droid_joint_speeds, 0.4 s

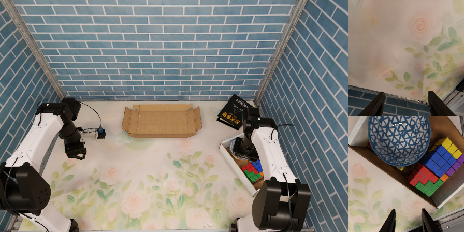R joints -7 86 76 -74 7 16, 277 -356 153, 8 -12 -99, -40 -91 8, 34. L joints 0 97 92 -85 -1 69, 302 306 168, -1 1 -100, -94 -35 1, 60. Camera -119 -62 895, 64 -1 -77, -1 -100 0

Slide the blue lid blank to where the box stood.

[0.74, 0.40, 0.29, 0.32, 0.20, -0.72, 0.61, 0.00, 0.00, 0.00, 0.00, 0.00, 0.00, 0.34]
